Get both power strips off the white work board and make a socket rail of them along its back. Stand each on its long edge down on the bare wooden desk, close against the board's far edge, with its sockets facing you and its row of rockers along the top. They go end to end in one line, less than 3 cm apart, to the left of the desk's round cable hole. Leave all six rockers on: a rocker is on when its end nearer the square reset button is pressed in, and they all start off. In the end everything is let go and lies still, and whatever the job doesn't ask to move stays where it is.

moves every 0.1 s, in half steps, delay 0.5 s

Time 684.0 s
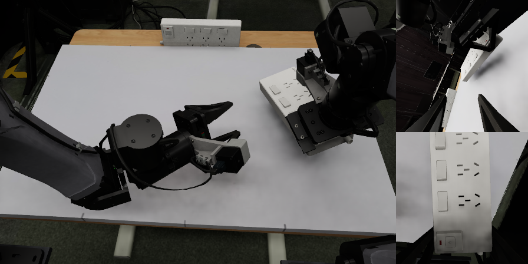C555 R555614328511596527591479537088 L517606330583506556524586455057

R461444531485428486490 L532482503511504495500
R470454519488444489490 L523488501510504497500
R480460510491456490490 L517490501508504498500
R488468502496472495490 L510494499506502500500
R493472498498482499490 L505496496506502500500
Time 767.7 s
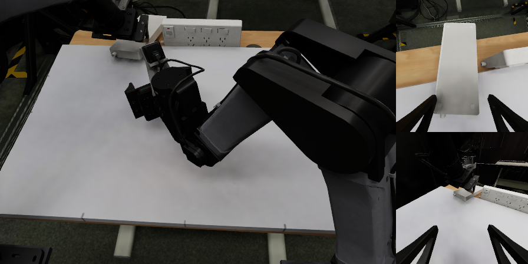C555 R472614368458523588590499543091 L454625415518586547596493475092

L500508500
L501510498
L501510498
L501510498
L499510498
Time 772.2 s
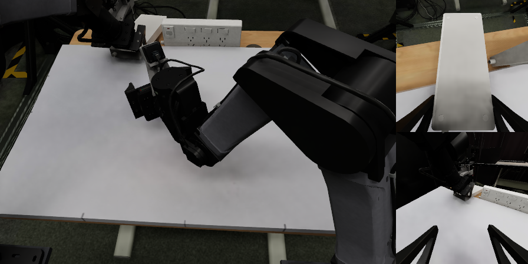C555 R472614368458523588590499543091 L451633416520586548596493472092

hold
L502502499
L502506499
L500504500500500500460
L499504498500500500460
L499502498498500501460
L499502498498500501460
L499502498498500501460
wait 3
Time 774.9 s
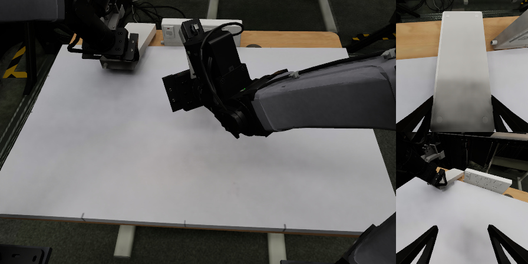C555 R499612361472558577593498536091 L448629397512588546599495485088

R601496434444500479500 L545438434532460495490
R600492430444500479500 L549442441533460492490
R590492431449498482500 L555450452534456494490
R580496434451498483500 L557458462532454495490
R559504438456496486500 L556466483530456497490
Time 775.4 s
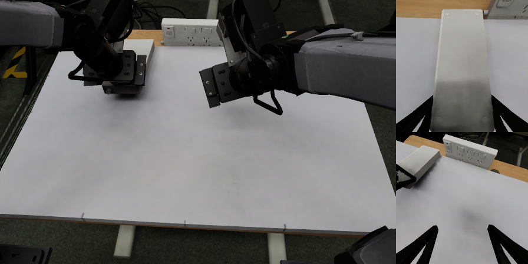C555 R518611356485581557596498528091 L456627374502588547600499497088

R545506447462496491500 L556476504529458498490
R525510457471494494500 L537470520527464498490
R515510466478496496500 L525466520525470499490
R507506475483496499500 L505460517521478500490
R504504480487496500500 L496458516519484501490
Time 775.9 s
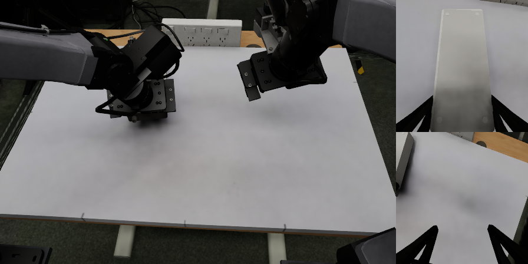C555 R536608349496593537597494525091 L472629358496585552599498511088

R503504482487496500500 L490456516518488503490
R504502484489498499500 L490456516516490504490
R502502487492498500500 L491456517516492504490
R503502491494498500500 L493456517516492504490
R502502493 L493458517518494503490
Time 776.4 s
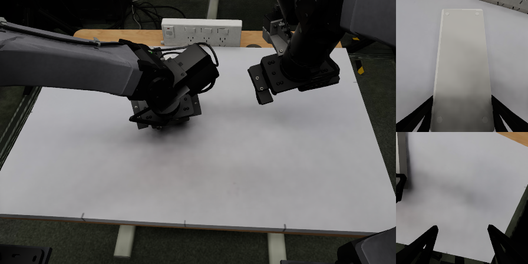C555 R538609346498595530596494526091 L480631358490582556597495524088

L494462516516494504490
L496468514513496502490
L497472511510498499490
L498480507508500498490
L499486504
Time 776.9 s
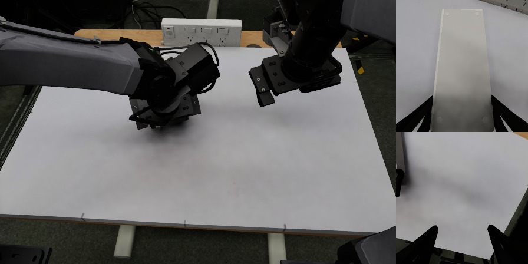C555 R539609344498597526596495528091 L479630358488582556596496527088

L498488501
L500490500
L500494500
hold
L498508499
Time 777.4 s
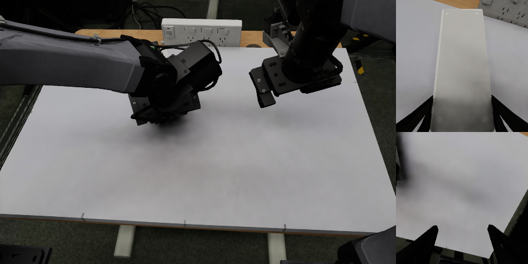C555 R539609344498597525596495528091 L478628360485579560596497528088

L498508499
L501504502
L505500503
L505500503
hold
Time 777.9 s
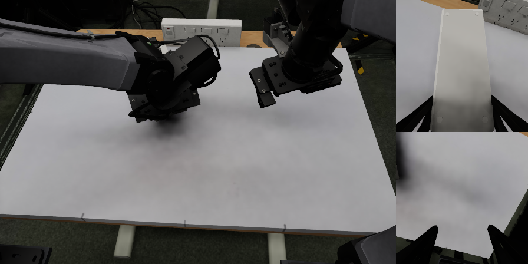C555 R539609344498597525596495528091 L478626360486578561596495528088

hold
hold
hold
hold
L500514500498498501490
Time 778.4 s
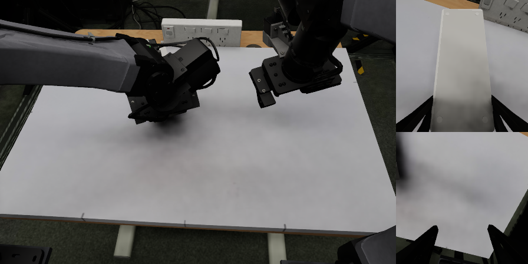C555 R539609344498597525596495528091 L478626360487578561596495528088

L500524500
L500528500496498499490
L499536498
L499540496494498502490
L500546494492500502490
L498546494492498502490
L498552494490498503490
L498556492490498503490
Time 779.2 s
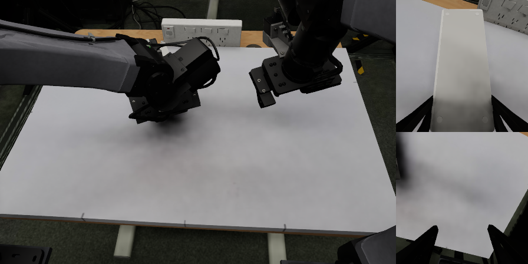C555 R539610344498597525596495528091 L479626361488578562596494527088

L498556492489498503490
L497556490489498503490
L498552492489498503490
L498550492490498503490
L496548493490498503490
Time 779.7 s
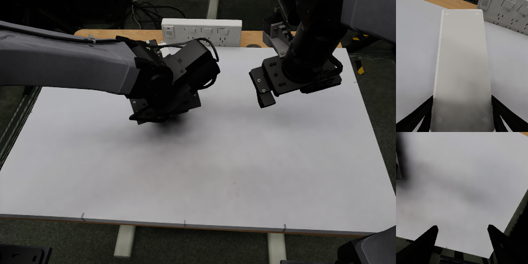C555 R539610344498597525596495528091 L479627361488577562596492527088

L495548491490498503490
L495542491490500503490
L496526495492498502490
L500508500
hold
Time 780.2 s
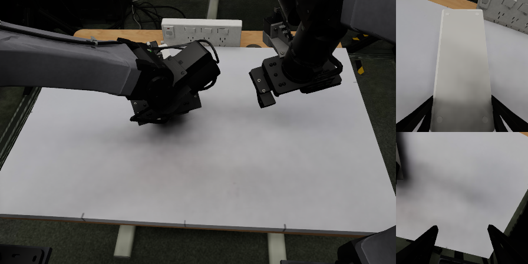C555 R539610344498597525596495528091 L479628361489578562596492527088

hold
hold
L500506500
L498508499
L498508499
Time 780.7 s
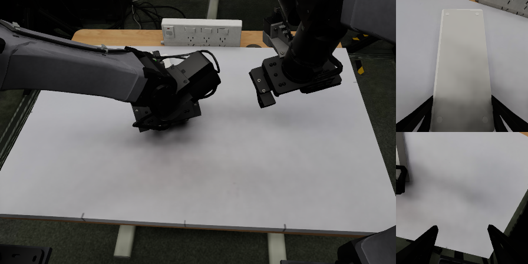C555 R539610344498597525596495528091 L479633360487580559596495527088

L497508497
L497508497
L497506497
L497506497
L497506497
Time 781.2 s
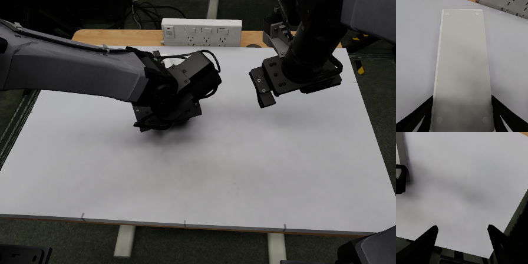C555 R539610344498597525596495528091 L479634360487579559596495528088

L498506499
L497506497
L497506497
L497506497
L497504497
L497504497
L499504498
L499504498
L499504498
L499504498
L499504498
L499504498
L499504498
L499504498
hold
L499504498500502500514
L499502498500502500505
L499504498500502500505
L499496498
L499490498
L499490498
L499480498
L502466499
L501448502
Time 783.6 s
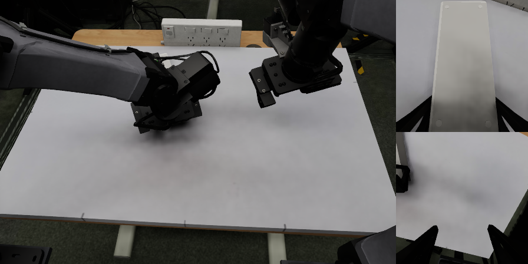C555 R539610344498597525596495528091 L479636360487581557596495529092

L501432504
L501408504
L506388505506500498500
R476502505 L500372506507502494500
R453502510 L491372505504504493500
R412506520 L462358499498514486500
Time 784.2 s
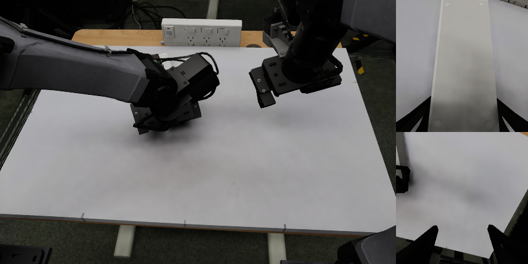C555 R539610344498597525596495528091 L478636359486581557596496528092

R382510525 L441346499490524480500
R371514531500508500500 L416340498486532473500
R372518532501512498500 L404352487482540474500
R376520533503514497500 L403376475475548474500
R378524533503514497500 L409392467472556475500
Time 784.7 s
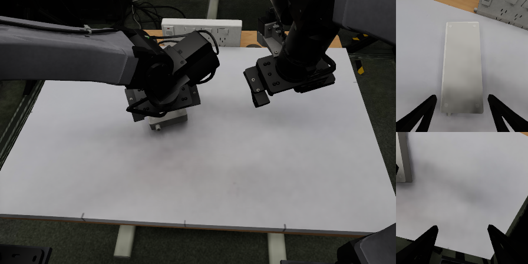C555 R532610345497597524595496530091 L477621359489581557597495526092

R381532530503512497500 L412394464470560471465
R383540529501512496500 L418378462473564464465
R404552523500512494500 L433376460480562462481
R422560517500510494500 L444384452483560463500
R461558508500510494500 L470416449484554469500
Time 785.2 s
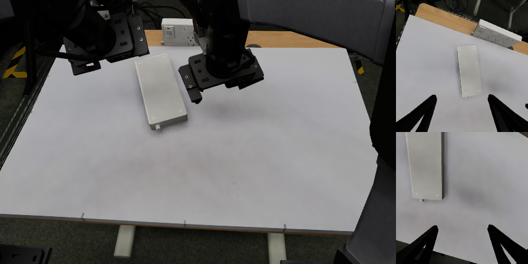C555 R502614352495597524595497532091 L456594363512587548597480512092

R481548508503508495500 L486440454484544474500
R494528508505508496500 L506470458486534481500
R497516509505506496500 L515480466490524486500
R500514506505504496500 L517480474497516489500
R499514504505504496500 L516476485499510490500
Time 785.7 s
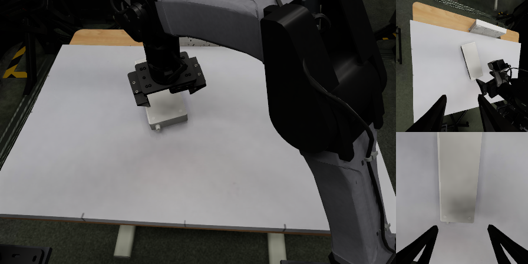C555 R481624356496597523595497531091 L435574363536587532593465492057

R499512504505502496500 L514476490501506489500
R499512504505502496500 L513474494503504489500
R501514502 L511480495502502491500
R502514499 L505486496
R505514496 L501490498
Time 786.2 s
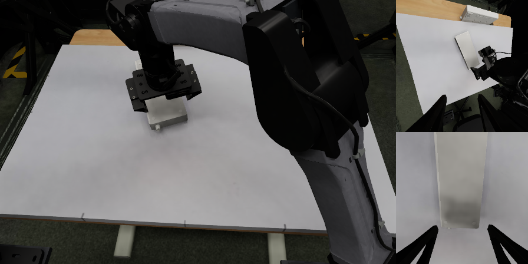C555 R480626356496597523596497529091 L435574359543588521590460483057

R505510496 L499496498
R503506497
hold
hold
hold
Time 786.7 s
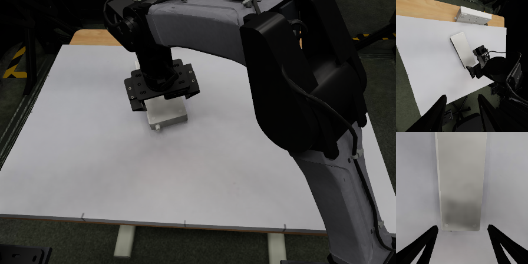C555 R480627357498597526596495528091 L437571358547586521588456481057

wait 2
R494498502498504501500
R489498505
R487498506498506501500
R487490506
R493482504
R497480503
R497480503
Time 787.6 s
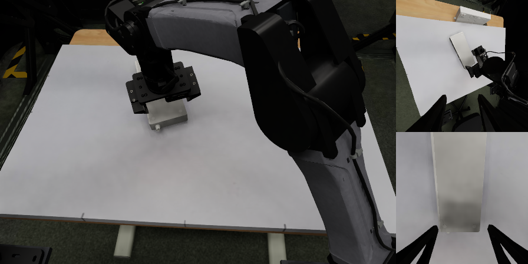C555 R480629357499597525596494527091 L436571358548586520588456481057

R499482502
R499486502
R502494499
hold
hold
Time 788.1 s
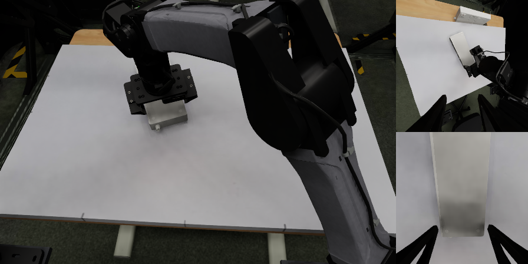C555 R479629358499597525597495525091 L436571358548586520588456481057

hold
hold
hold
hold
hold
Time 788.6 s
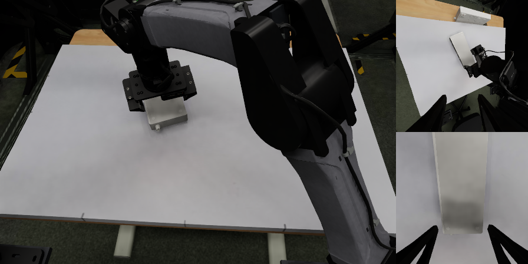C555 R479628358499597525597495525091 L436571358548586521588456481057

R500512500
R501524498
R501526498
R503534495
R501534498
R500534500
R500530500
R500530500
R501534498
R503536497
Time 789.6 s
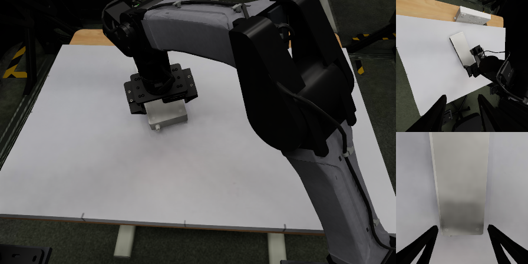C555 R479630357499597524597495525091 L436571358548586521588456481057

R503538497
R501530498
R501524498
R501520498
R503520497
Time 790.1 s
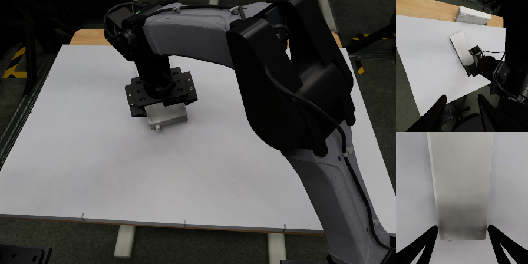C555 R479633357499597525597495525091 L436571358547586521588456481057

R503520497
R503520497
R503514497
R500508500
hold
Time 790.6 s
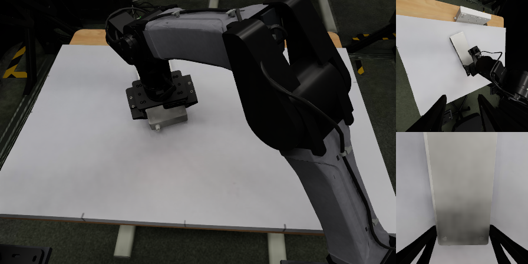C555 R479634358499597525597495525091 L436571358547586521588456481057

hold
hold
hold
hold
R501502498499500498460
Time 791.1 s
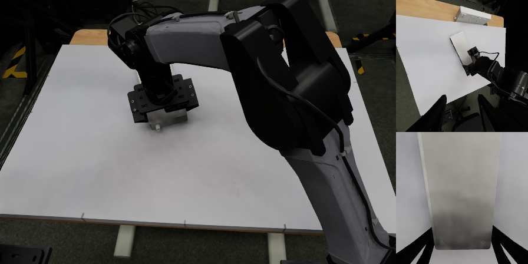C555 R479636357499597525597495525091 L436571358547586521588456481057

R501502498499500498460
R501500498499500498460
R502502499499500498460
R502500499499500498460
R503478482504496499490
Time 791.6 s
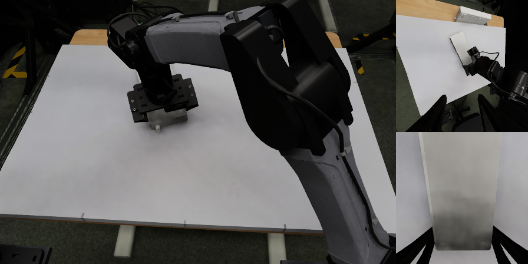C555 R479636357499597525597495525088 L436571358547586521588456481057

R504454465506492500490
R518434440521472502490
R525412424535456504490
R527404436548442508490
R510396472559434516490
R491394513571432527490
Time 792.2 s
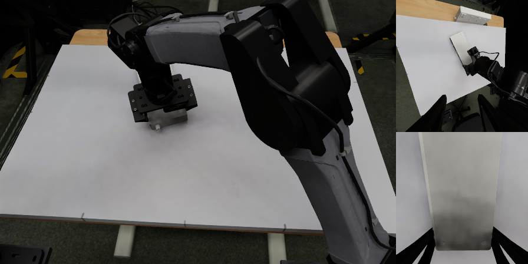C555 R479636357499597526597494525088 L436571358547586521588456481057

R479388534577432533490
R472384544581432534490
R467382550582430536490
R461382558581430538490
R457378557579428541490
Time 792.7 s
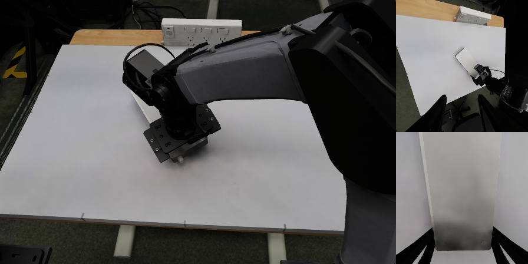C555 R491635335494594533583487554088 L436571358547586521588456481057

R450378555579426541490
R448376549581424538490
R445374546581420538490 L511504497496502499500
R444374544582420536490 L523508493493502496500
R441372541584418535490 L544518487485504492500
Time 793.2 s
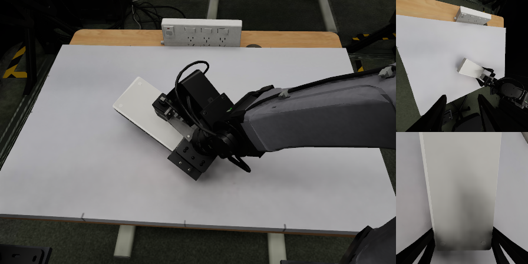C555 R495632335469581550557474578088 L436571358547586521588456481057

R436372536584416537490 L562526483480506489500
R431374529584412537490 L577532479475510487500
R434376522584412537490 L584538481472510483500
R430372519584410537490 L585544483470508484500
R429364521587410539490 L587546484472506483500
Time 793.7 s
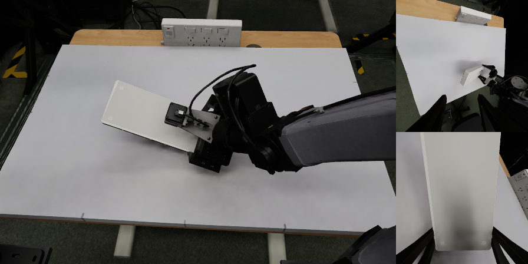C555 R494628340442563551528456586088 L437571357547586520588455483057

R428354526589410540490 L588544488476506482500
R433362520589412538490 L590542494480506481500
R444380515581418534490 L590544500482506480500
R453400512572424531490 L590546500482506480500
R469422514556438525490 L588548501484504482500
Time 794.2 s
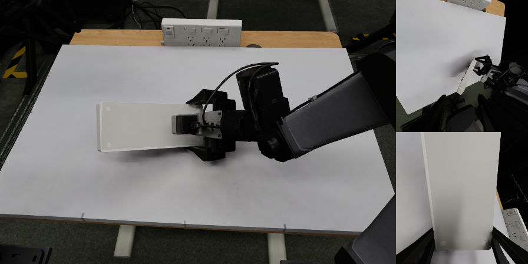C555 R487625343418545534497437577088 L448577351551586505585450487057

R482442516542452521490 L587548499487504483500
R492448502529464519490 L580546501491504484500
R496448493520474517490 L575544505493504485500
R497442489513478517490 L561536509496502487500
R497440490513480517490 L553530509498502488500
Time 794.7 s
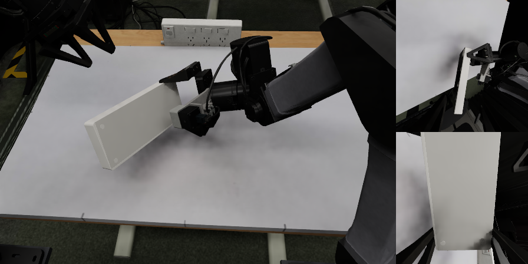C555 R478615350404527511481413545088 L461585348556583493582444491057

R496440493512482517490 L543522510499504490500
R496440495512484517490 L536514508499504490500
R496444495511486515490 L533510507500504492500
R498456492508488512490 L531510505498506492500
R497462490507490510490 L530512503498506492500
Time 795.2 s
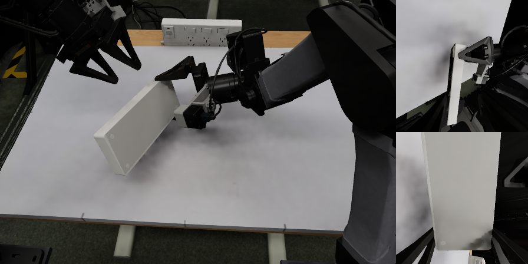C555 R477616351403525505478410537088 L469592346558581490581441494057

R498470492506492507490 L528512504498506492500
R499476496504496505490 L524508503498506492500
R500482500 L515502502498504494500
R502486499 L509498502
R501490502 L504496501
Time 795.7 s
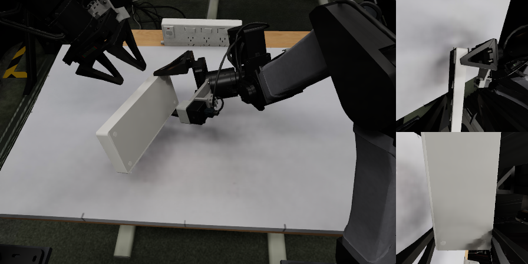C555 R477612351402520500481408533088 L470593347559580490580440494057

R501496502 L502496501
L501496502
R500506500 L501496502
R500506500 L501496502
R500506500 L501496502
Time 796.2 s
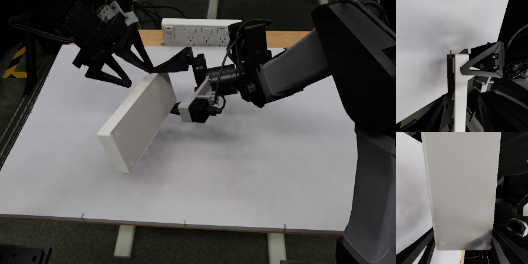C555 R476609351402517498483406530088 L473595347561578488578438494057

R500506500 L501496502
R500504500 L501496502
R500504500
R500504500
R500504500
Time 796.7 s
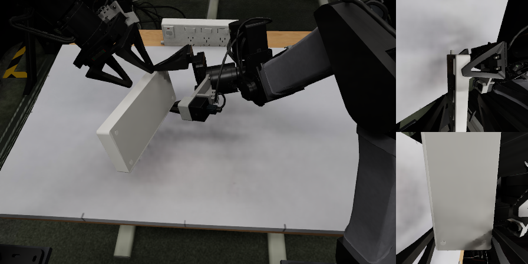C555 R476608351401517499483406531088 L473595347561578488578438494057

R500504500
R500504500 L490500482496504501500
R500504500 L485496465492508500500
R500504500 L473492433483514499500
R500504500 L462486403474520497500
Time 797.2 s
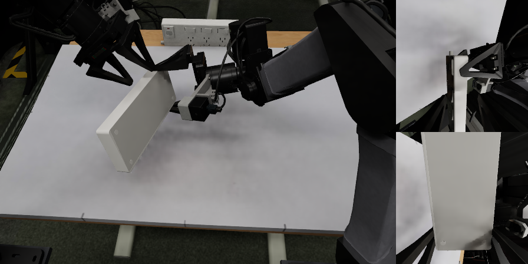C555 R476608351401517499483406531088 L474594347562578488578438493057

R500504500 L456484390470522497500
R500504500 L453476387470520497500
R502504499 L458474404476516497500
L464478417479512498500
L471482440483508499500
L478488454487504500500
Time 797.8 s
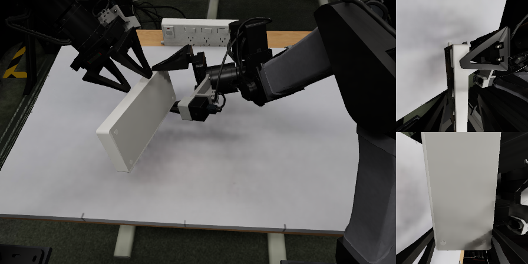C555 R476608351401517499483406531088 L472594340561576477577436491057

R501504498 L481488464490502501500
L482490468492500500500
L480490468492500500500
L481490470492498500500
L484490476492498500500
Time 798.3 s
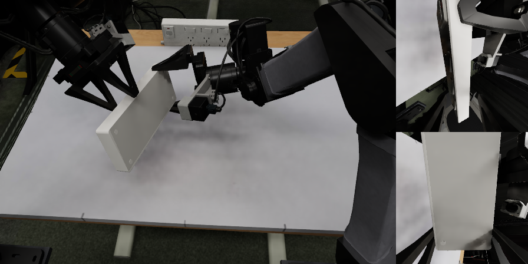C555 R476608351402517499483406531088 L469592330559573466575434490057

L490492486
L494498495
L496502499
hold
hold
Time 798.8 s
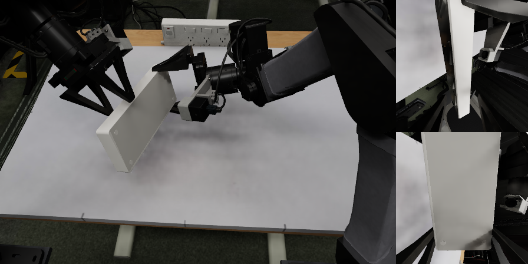C555 R476609351402517499483407532088 L467591327559572464575434491057

hold
hold
L510506520
L517512537
L518514540
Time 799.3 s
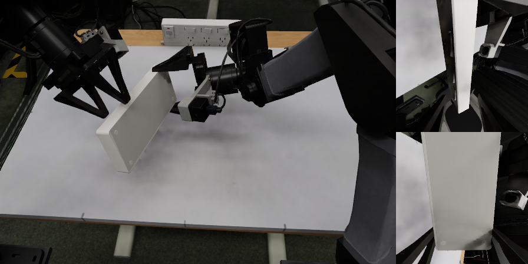C555 R476609351402517499483407532088 L466591326559571463575434493057

L523520547501500498500
L523522543
L526518544
L526516544503500495500
L525516542505500494500
L522514539505500494500
L524516537505500496500
L527518536507500496500
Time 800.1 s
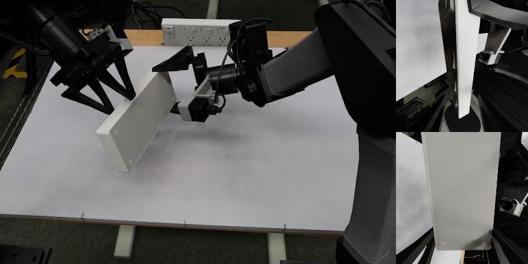C555 R476609351402517499483407532088 L468593330559571462575434494057

L529522533507500496500
L526520532507500496500
L525518526
L522516525
L521516523
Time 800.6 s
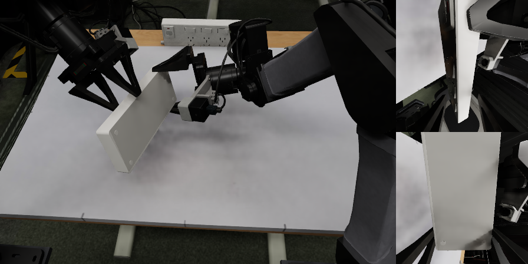C555 R476609351402517499483407532088 L470594332560570461575434495057

L521516521
L521516521
L517512520
L513504515
L509498508
